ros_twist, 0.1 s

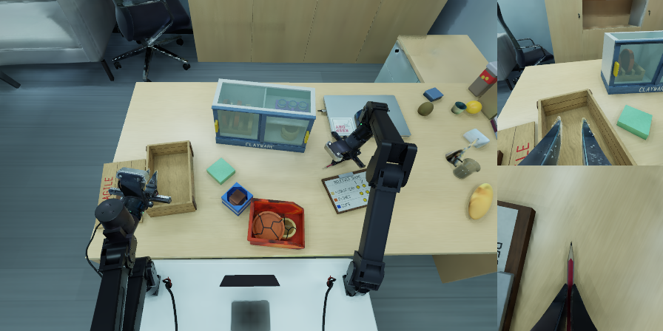R 425 -316 13, -20 40 -90, 89 45 0, 5. L 268 294 191, 97 -16 -17, -16 -99 0, 18. Camera -113 30 866, 52 -2 -85, 0 -100 2

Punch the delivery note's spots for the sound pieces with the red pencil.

right_twist: {linear: {x: 0.000, y: 0.008, z: 0.031}, angular: {x: 0.05, y: -0.01, z: -0.01}}
right_gripper: {position: 0.000}
left_twist: {linear: {x: 0.000, y: 0.000, z: 0.000}, angular: {x: 0.00, y: 0.00, z: 0.00}}
left_gripper: {position: 0.019}
